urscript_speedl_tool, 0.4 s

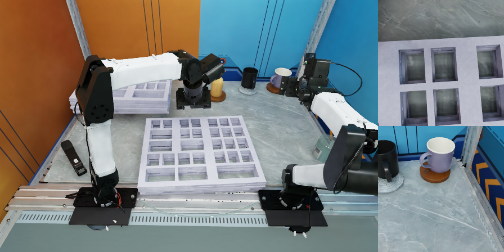R 409 434 715, 24 39 89, 97 -4 -24, 93. L 22 490 652, 4 86 50, 100 -5 1, 70. Camera 676, 1 67 74, 100 -1 0

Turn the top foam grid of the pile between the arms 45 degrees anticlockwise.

speedl(in_tool([0.000, 0.000, 0.000, 0.00, 0.00, 0.00]), a=5) # right
rq_move(0) # right
speedl(in_tool([-0.114, 0.080, 0.003, 0.00, -0.01, -0.01]), a=5) # left
rq_move(61) # left
